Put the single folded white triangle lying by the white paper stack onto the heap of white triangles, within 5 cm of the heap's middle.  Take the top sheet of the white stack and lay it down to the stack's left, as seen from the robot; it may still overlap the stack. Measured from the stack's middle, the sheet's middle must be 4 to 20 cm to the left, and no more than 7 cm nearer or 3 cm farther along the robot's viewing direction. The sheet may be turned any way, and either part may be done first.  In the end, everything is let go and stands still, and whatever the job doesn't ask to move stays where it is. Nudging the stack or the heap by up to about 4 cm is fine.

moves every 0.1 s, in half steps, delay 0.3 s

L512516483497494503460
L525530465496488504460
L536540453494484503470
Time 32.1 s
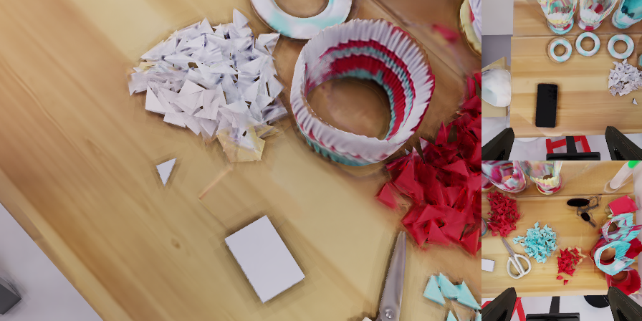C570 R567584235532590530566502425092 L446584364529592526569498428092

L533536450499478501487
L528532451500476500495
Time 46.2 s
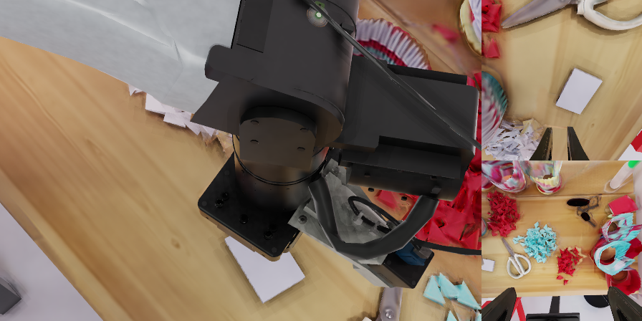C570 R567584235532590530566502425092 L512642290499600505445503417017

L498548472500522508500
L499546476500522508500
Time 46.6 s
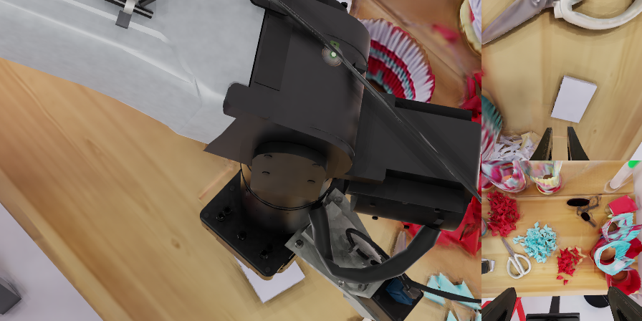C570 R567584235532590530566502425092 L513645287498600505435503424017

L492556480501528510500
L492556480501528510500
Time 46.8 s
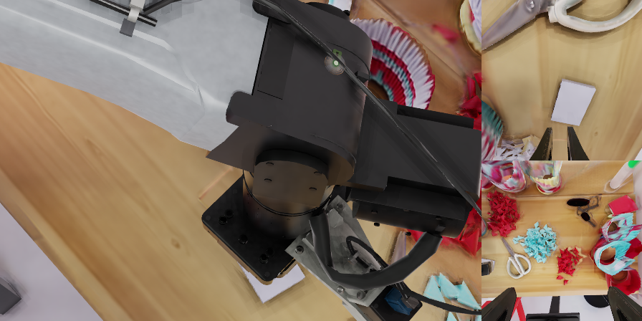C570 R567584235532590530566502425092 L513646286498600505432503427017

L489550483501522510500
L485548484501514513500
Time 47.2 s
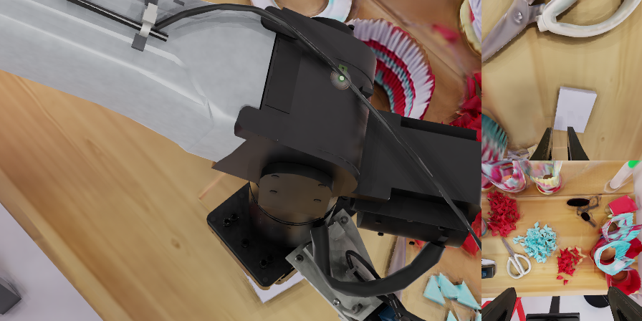C570 R567584235532590530566502425092 L514648285499600506425503434017

L486542485500508511500
L486542485501506510500
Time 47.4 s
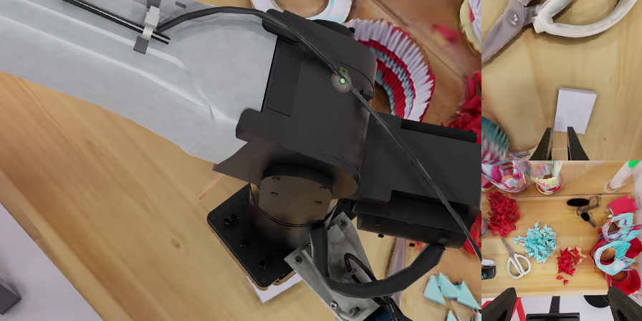C570 R567584235532590530566502425092 L514648285499600506423503436017

L486536488501506510500
L490522493500504506500
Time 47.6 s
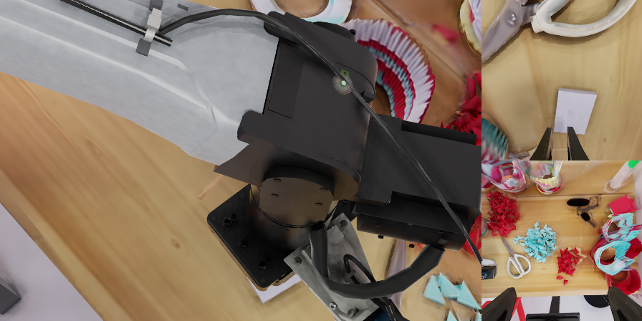C570 R567584235532590530566502425092 L514649285499600506423503436017

L493512498
L493508501
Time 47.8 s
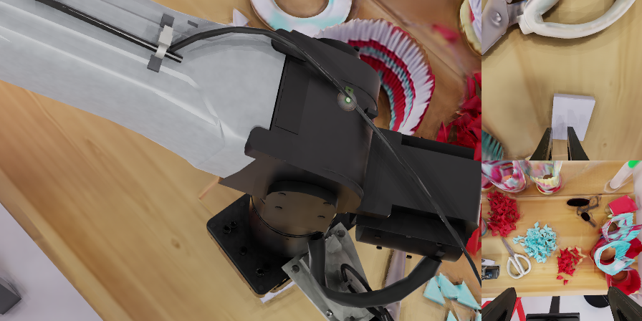C570 R567584235532590530566502425092 L514652284497600506422501437017

L493506501
L496504501
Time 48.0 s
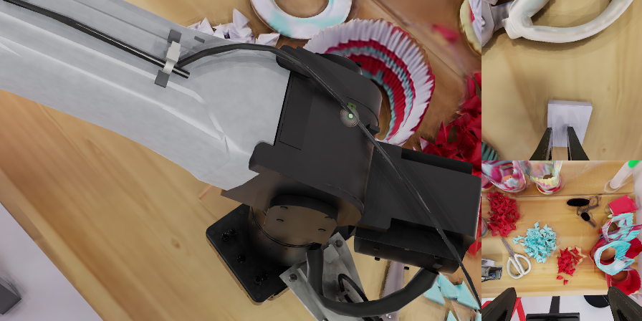C570 R567584235532590530566502425092 L513653283496600506421500438017

hold
hold
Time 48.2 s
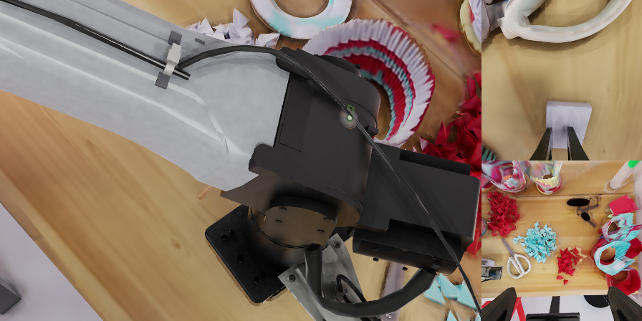C570 R567584235532590530566502425092 L513654283495600506421500439017

hold
hold
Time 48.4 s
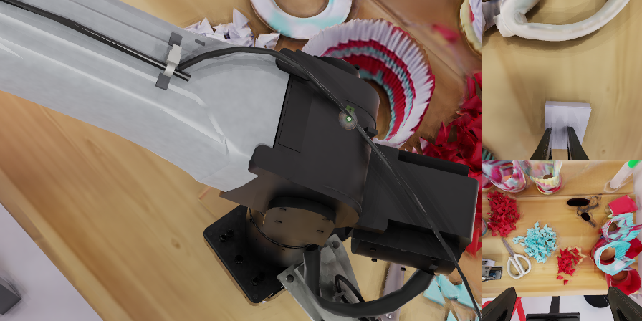C570 R567584235532590530566502425092 L513654283495600506421500439017

hold
L494498503
L490500504
L484494509
L477490513
L471488522
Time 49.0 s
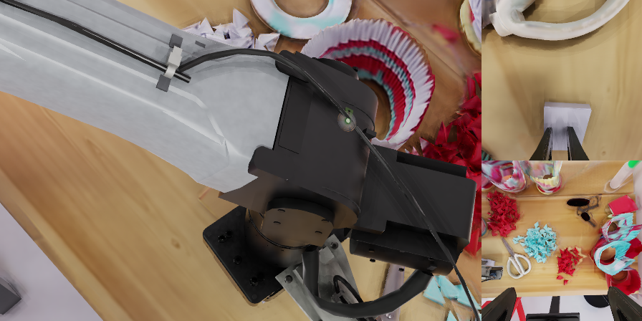C570 R567584235532590530566502425092 L513654283495600506421500439017

L474488527
L478486529
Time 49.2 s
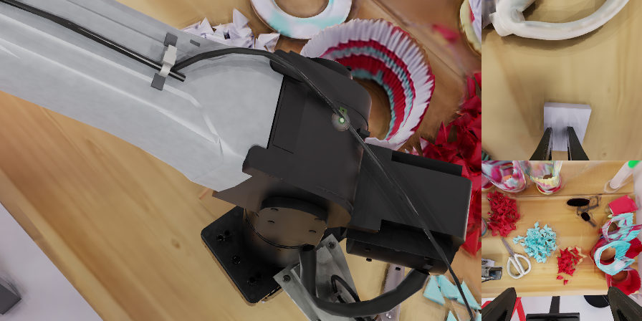C570 R567584235532590530566502425092 L512654284496600506421500439017

L481486532
L485468531
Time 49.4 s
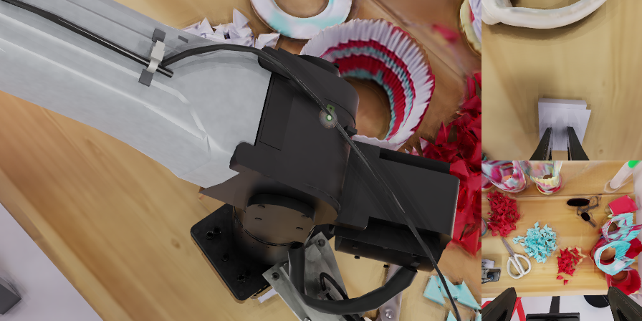C570 R567584235532590530566502425092 L510654284495600506421500439017

L489452527
L495440524
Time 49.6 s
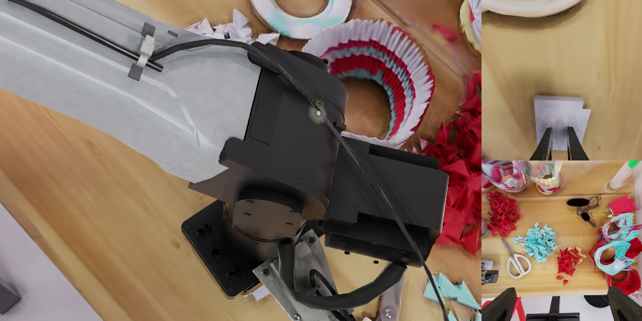C570 R567584235532590530566502425092 L508654285495600506420499440017

L502430523500496494500
L512432522500496489540
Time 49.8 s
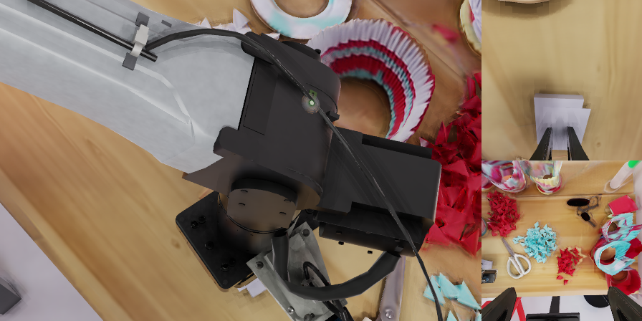C570 R567584235532590530566502425092 L507654286494600506420498440017

L521438519499498484540
L521444516499498484522
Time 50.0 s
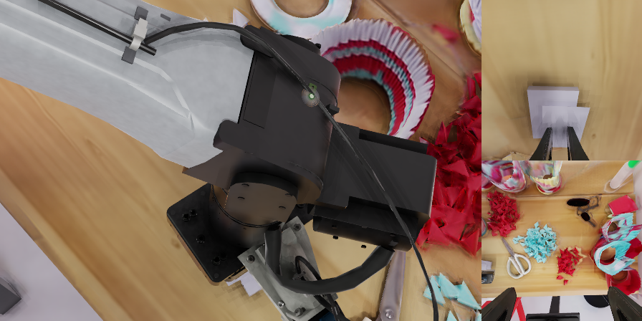C570 R567584235532590530566502425092 L504654287489599506420495440017

L519448515499498484500
L518452513499498487500
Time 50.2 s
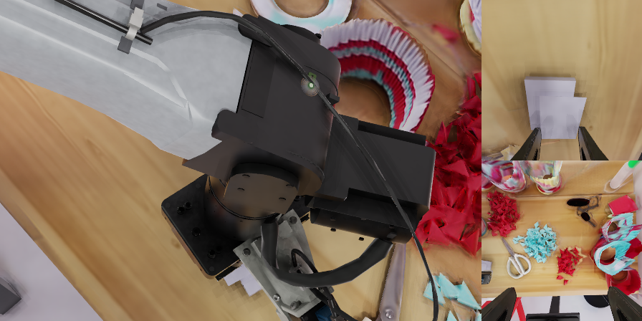C570 R567584235532590530566502425092 L504652288489599506421495439047

L517454512499498487500
L500500500500500500500
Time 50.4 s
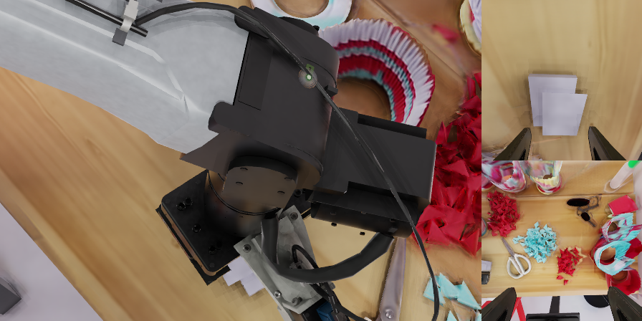C570 R567584235532590530566502425092 L504651288489599506420495440059

hold
hold
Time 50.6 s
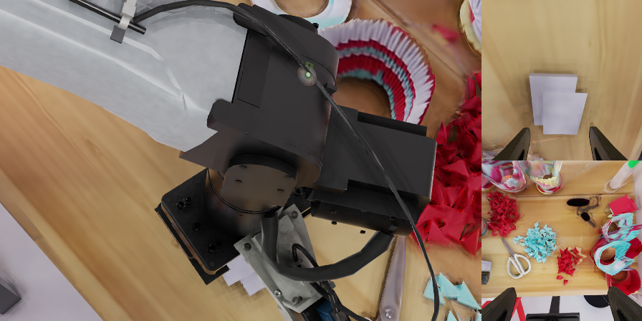C570 R567584235532590530566502425092 L504651288490599506420496440060

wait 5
L488502517500506497500
L475504532499512493500
L473510536499516490500
L486506532498518486500
L494506520499514490500
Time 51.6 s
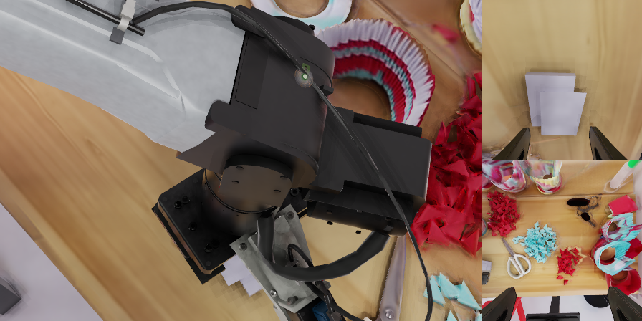C570 R567584235532590530566502425092 L501654290489599506419495442060

L494508511500510497500
L495506510500504500496
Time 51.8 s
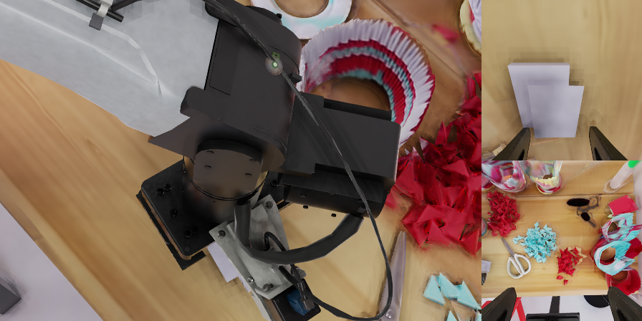C570 R567584235532590530566502425092 L500655292492600506417497444060

L495506510
L494506508501502501476
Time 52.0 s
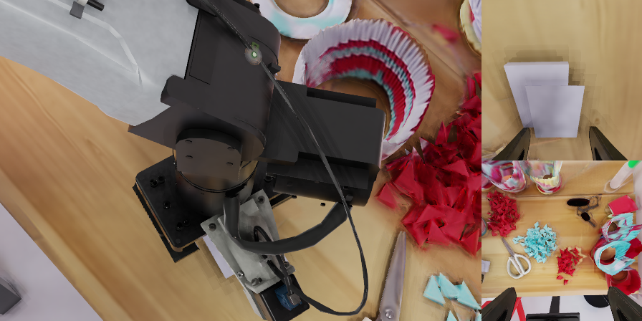C570 R567584235532590530566502425092 L500655292495600505415499447060

L497502506500502500478
L500502506501500499490
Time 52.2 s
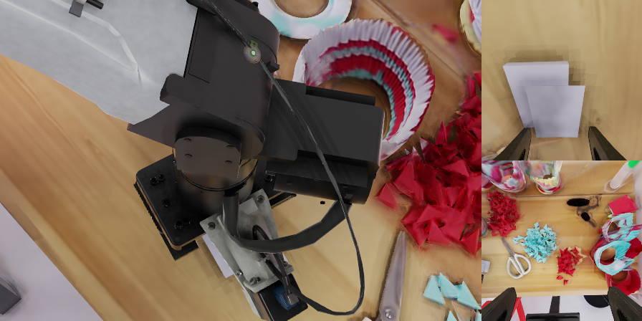C570 R567584235532590530566502425092 L500655293495600505415499448058

L500502506501500499494
L500500506501500499494
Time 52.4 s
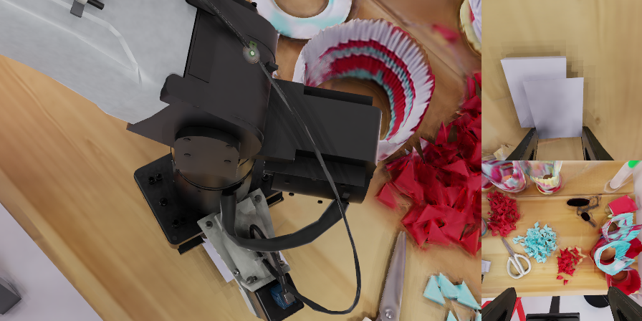C570 R567584235532590530566502425092 L499655293495600506414498448043

L500500506500500500494
L500492506500500500504
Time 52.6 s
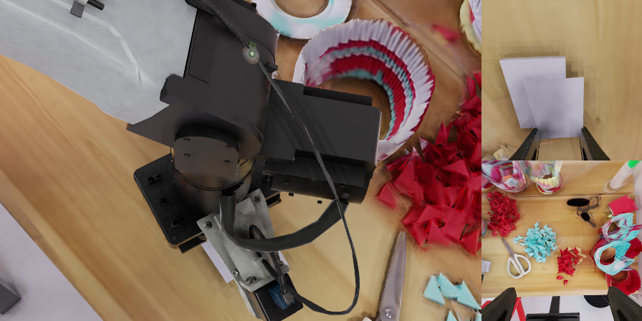C570 R567584235532590530566502425092 L499656293495600506414498449041

L500484503
L490470507
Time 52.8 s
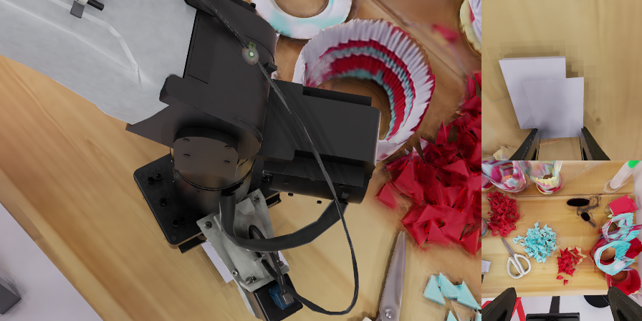C570 R567584235532590530566502425092 L499656293495600506414498449041

L483456508
L487458507
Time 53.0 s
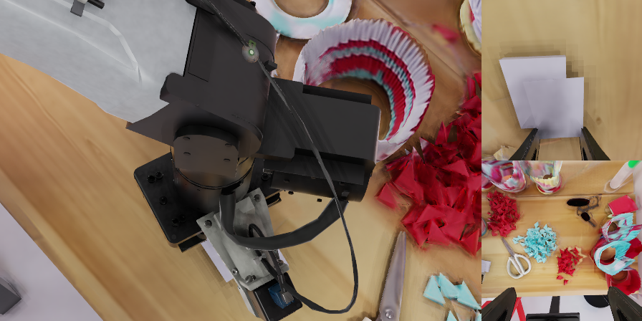C570 R567584235532590530566502425092 L499656293495600505414498449041

L494470503
L499486501
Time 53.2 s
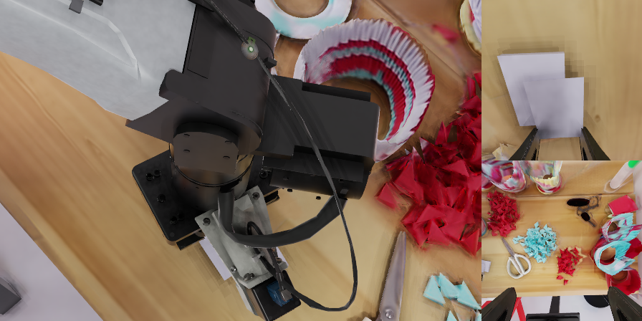C570 R567584235532590530566502425092 L498655294494600505414498449041

L496492501
L497492500
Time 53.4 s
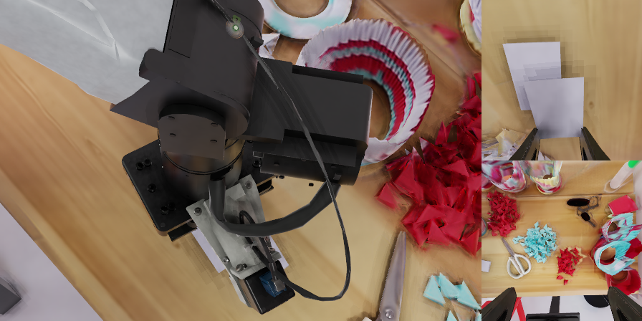C570 R567584235532590530566502425092 L498652294495600505414499448041

L497492500
L499492499
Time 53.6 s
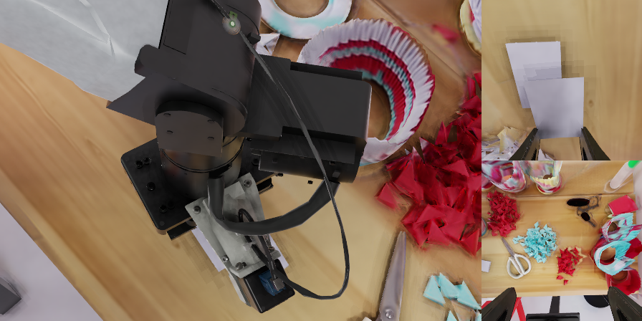C570 R567584235532590530566502425092 L498651294496600505414499449041

L500492500
L501492499
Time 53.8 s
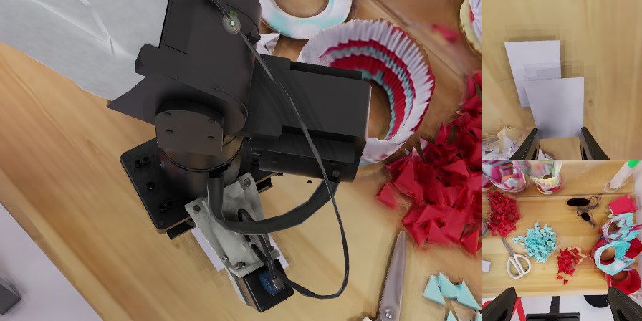C570 R567584235532590530566502425092 L497651295495600505414499449041

L501494499
hold
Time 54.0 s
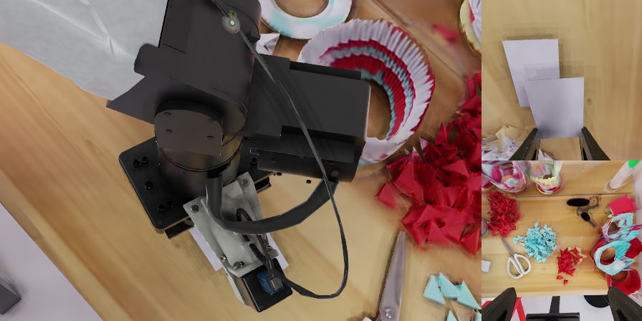C570 R567584235532590530566502425092 L497651295495600505414498449041

hold
hold
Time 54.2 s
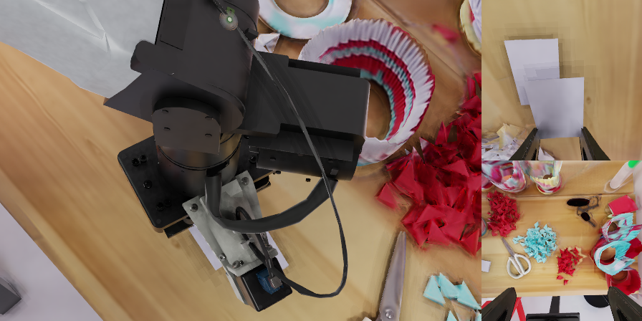C570 R567584235532590530566502425092 L497650295495600505414499449041

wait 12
L476498509
L448498521
L428522526
L433548527
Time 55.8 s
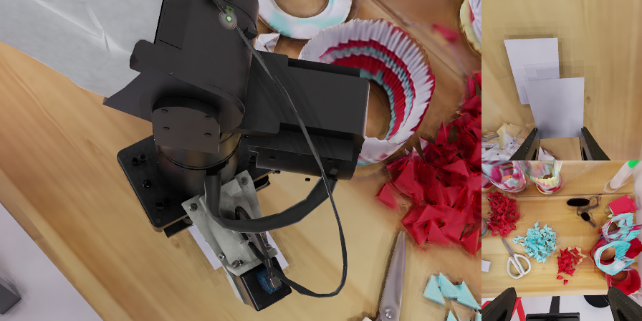C570 R567584235532590530566502425092 L497650295495600505414499449041

L450554520503500506500
L466544513501500507500
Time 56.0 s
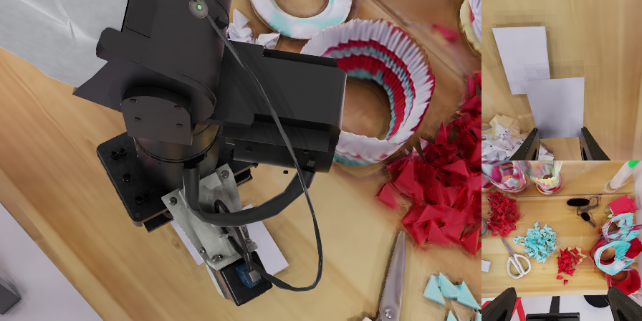C570 R567584235532590530566502425092 L493649296497600505414500448041

L484526507501500504516
L487518507500500503516
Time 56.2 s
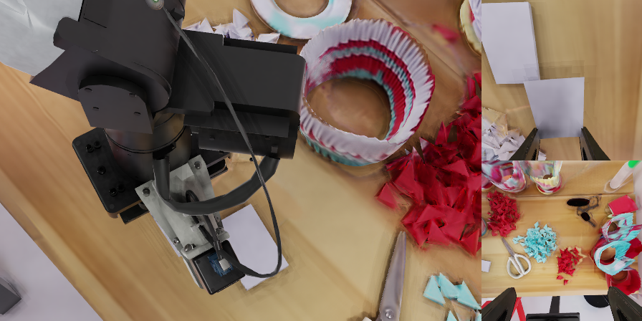C570 R567584235532590530566502425092 L488651298498600505415501448041

L487516507501500504509
L487516507
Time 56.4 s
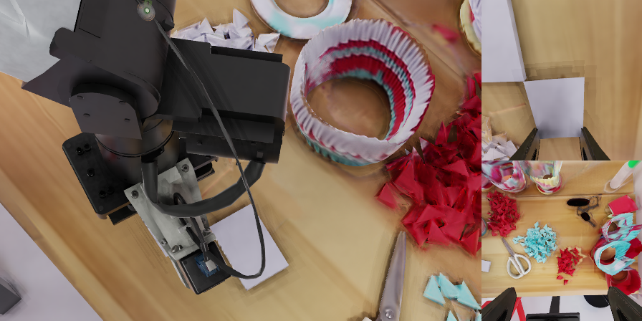C570 R567584235532590530566502425092 L487654298497600506415500448044

L487516507
L487516507
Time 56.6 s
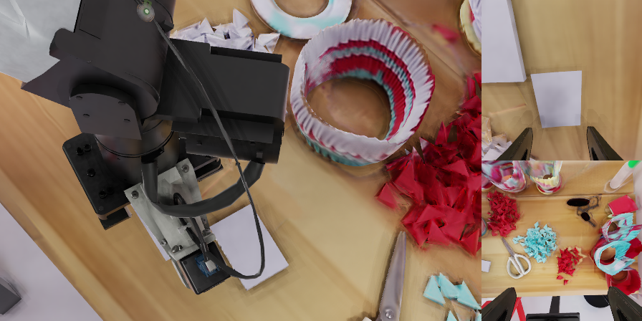C570 R567584235532590530566502425092 L487654298497600506415500448055

L490480504
L494440503
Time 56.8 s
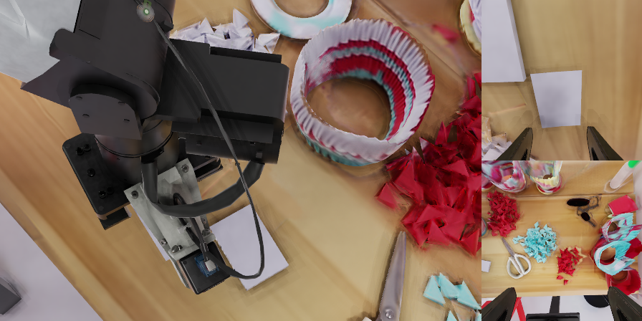C570 R567584235532590530566502425092 L487654298497600506415500448055

L503392500
L526358498498502489500
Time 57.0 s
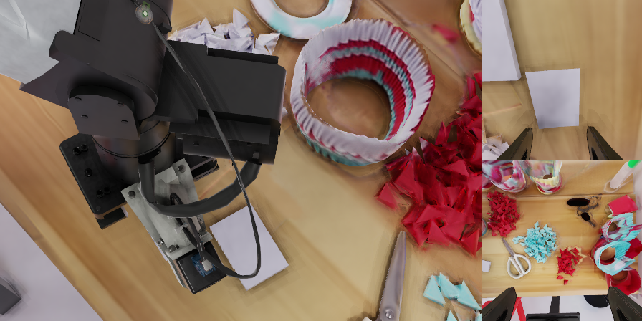C570 R567584235532590530566502425092 L485655299495600506415499448055

L530394497498502486500
L526446498498502489500
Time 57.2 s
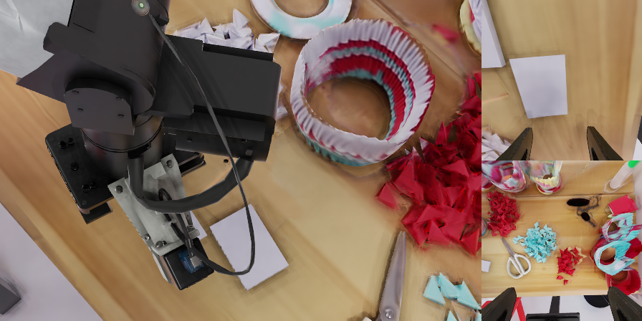C570 R567584235532590530566502425092 L482651299490599507415495448055

L510486499
L506494500
